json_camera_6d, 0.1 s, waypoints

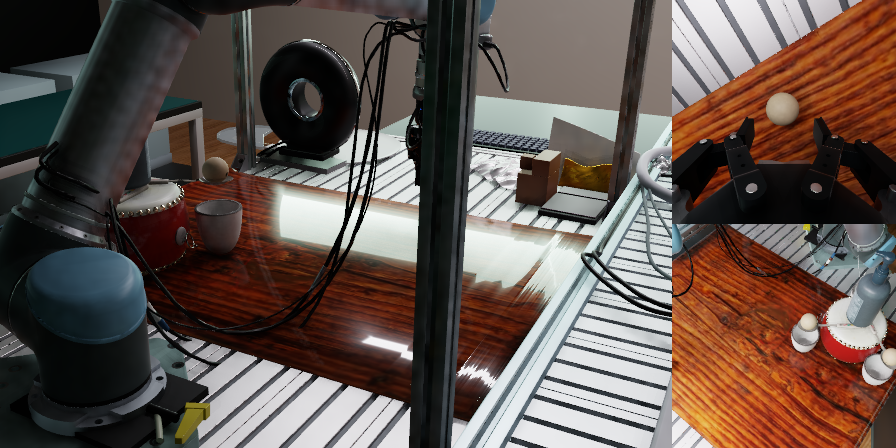R 172 -66 1385, -1 93 36, 52 31 -79, 64. Camera 507, 0 -93 -37
{"arm": {"position": [0.172, -0.066, 1.385], "rotation": [0.853, -0.182, 0.488, 0.521, 0.313, -0.794], "gripper": 0.064}}

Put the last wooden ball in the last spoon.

{"arm": {"position": [0.176, -0.064, 1.385], "rotation": [0.857, -0.182, 0.483, 0.516, 0.315, -0.797], "gripper": 0.064}}
